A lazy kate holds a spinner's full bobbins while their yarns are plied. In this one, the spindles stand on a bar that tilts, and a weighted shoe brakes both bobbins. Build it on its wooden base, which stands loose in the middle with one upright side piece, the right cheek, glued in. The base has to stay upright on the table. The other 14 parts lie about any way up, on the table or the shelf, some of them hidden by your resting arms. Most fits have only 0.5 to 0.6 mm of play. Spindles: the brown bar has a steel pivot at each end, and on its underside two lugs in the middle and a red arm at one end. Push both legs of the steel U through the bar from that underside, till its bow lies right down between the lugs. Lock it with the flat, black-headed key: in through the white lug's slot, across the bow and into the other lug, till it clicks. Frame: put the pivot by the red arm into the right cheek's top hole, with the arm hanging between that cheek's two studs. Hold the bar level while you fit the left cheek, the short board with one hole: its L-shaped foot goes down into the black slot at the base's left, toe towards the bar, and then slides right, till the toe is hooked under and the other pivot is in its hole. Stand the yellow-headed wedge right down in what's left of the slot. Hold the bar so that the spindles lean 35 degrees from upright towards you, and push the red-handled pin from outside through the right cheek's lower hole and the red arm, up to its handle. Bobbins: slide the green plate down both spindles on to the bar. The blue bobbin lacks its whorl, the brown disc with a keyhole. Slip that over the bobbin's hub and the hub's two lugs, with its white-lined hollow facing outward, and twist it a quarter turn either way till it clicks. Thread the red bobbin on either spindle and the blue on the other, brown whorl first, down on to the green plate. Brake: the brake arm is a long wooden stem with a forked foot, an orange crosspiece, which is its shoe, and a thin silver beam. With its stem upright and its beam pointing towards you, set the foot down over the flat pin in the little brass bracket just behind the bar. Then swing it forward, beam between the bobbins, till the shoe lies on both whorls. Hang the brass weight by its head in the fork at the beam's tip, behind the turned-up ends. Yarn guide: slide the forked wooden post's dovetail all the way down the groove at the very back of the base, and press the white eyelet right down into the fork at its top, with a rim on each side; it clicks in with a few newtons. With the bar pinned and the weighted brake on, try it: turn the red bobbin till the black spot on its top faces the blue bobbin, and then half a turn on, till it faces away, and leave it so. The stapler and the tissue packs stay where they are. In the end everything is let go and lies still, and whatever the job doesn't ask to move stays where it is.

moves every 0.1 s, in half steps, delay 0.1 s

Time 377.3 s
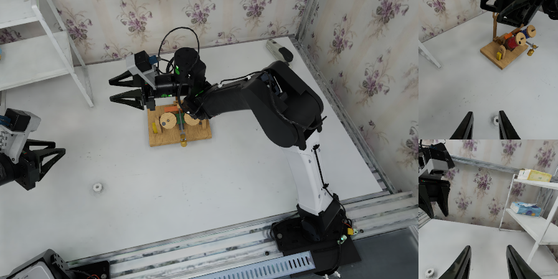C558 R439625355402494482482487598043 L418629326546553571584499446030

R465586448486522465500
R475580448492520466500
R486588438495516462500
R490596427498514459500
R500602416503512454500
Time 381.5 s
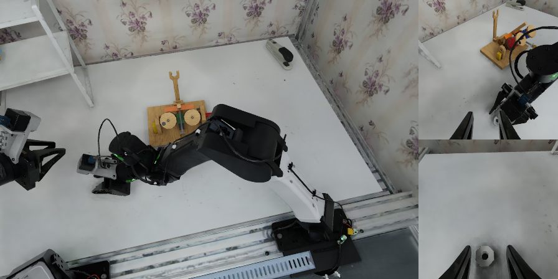C558 R423673321413548492490499599043 L418629326546553571584499446030

R502524492497502495500
R502524492495500495500
R501522494
R500516498
R500506498
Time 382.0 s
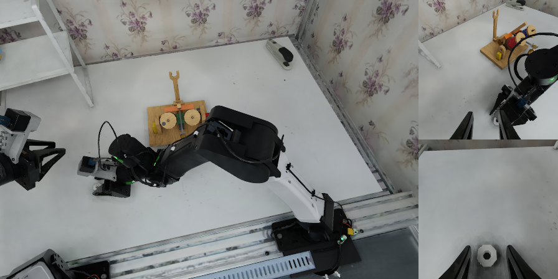C558 R423676320414550491490500600043 L418629326546553571584499446030

hold
hold
hold
R500498498500500500460
R500500498500500500460
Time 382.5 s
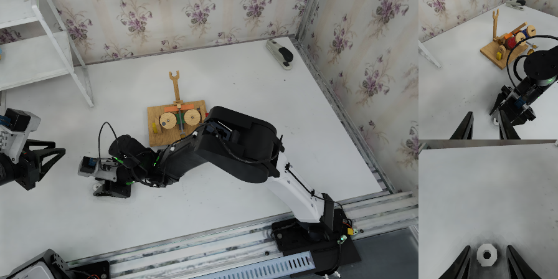C558 R423676320414550491491501600022 L418629326546553571584499446030

R500498498500500500478
R500498500500500500480
R500498500500500500480
R500498500502500500480
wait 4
R500484500 L513486509495504493510
R500470500500500500490 L527472517491508484510
R511452508502500502490 L550446534479514470505
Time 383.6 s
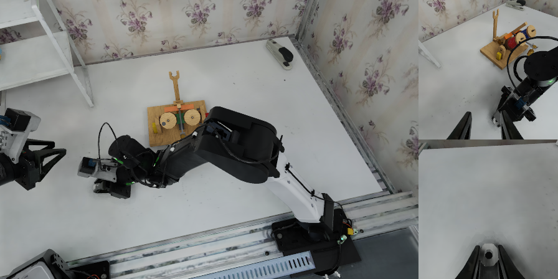C558 R423676320414551491490501600021 L419628326548553570584497445039

R522432514505500505490 L569426546471516460500
R544404525516496513490 L594416553457518451500
R565388533523492519490 L608416552447518447500
R585378547532490526490 L614424541444516451500
R594372553539486532490 L608438529441512456500
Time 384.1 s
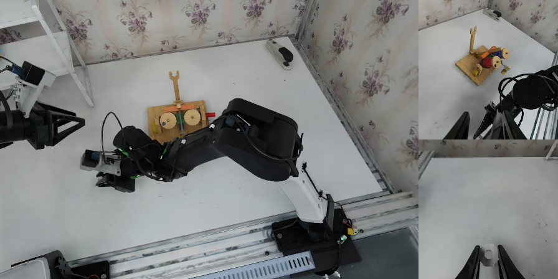C558 R431662323412547493489493599021 L436613339570552549570465437039

R592368550544482535490 L593458514446508465500
R587360545548478538490 L578468509450508472500
R581354542553476543490 L549480499465504481500
R580356538555474543490 L527488497478500488500
R573364533555474541490 L512494492487500491500
